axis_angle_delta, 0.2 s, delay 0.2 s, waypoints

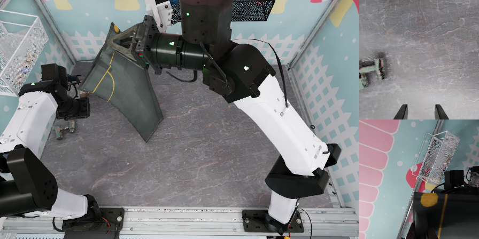R 280 148 512, 27 96 -11, 34 -20 -92, 11. L 342 375 140, 33 4 -94, 14 -99 0, 31. Camera -43 23 781, 50 -1 -87, 1 -100 1

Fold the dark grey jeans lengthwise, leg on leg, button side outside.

right rotation: -0.47 -0.65 -0.59 0.8; gripper: 0.0
left position: 0.0 0.0 0.0; rotation: -0.97 0.06 0.24 0.2; gripper: 3.2
